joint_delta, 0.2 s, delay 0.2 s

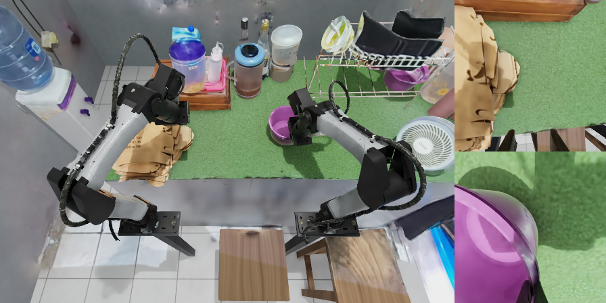R joints 21 85 60 -50 4 105, 293 -210 102, 27 3 -96, -96 -9 -28, 5. L joints -28 78 83 -69 -5 -27, 282 179 245, 44 -13 -89, -2 -99 13, 30. Camera -187 14 901, 47 2 -88, 1 -100 -2

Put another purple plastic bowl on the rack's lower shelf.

R500494529464500500495 L500500500500500500499
